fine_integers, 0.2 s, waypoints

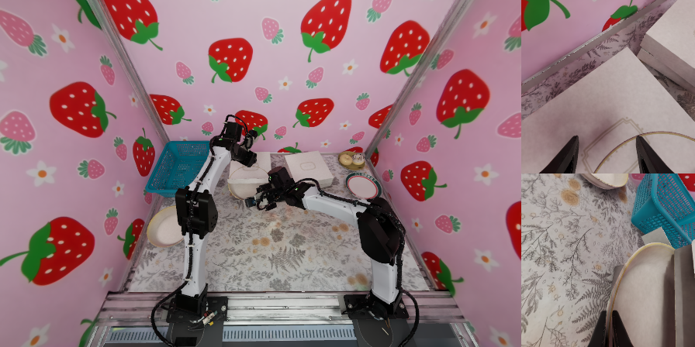R 363 117 123, 23 75 -63, 79 23 57, 7. L 553 134 179, 50 -38 -78, -60 -80 0, 54. Camera -51 89 798, 64 -1 -77, -1 -100 0
36300,11672,12346,-13417,-23057,-12441,681,55285,13374,17855,26336,-8856,9229,5437

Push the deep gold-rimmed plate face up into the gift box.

36617,11646,11787,-13490,-23029,-12221,0,55680,13271,17245,26151,-8884,9831,5506
